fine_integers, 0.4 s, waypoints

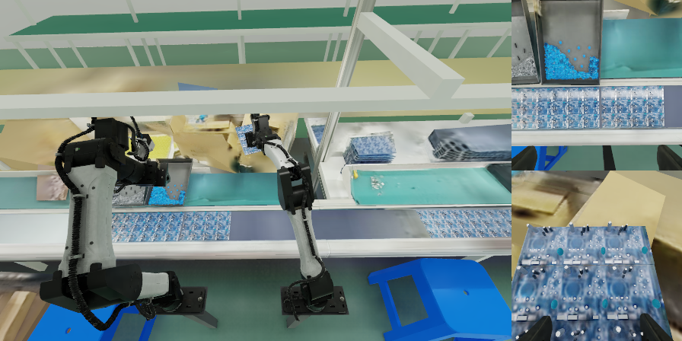R 661 -41 130, 81 23 -54, 30 -95 4, 69. L 272 271 294, 46 1 -89, -1 -100 -1, 94. Camera -129 -59 793, 65 2 -76, 0 -100 -2
66149,-4096,13022,-26328,-4303,-14433,6858,27233,27125,29369,-30440,175,-7432,9399

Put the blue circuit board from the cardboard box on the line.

62737,-3469,18360,-24962,-5157,-14865,5814,27226,27121,29378,-30439,178,-7434,9400
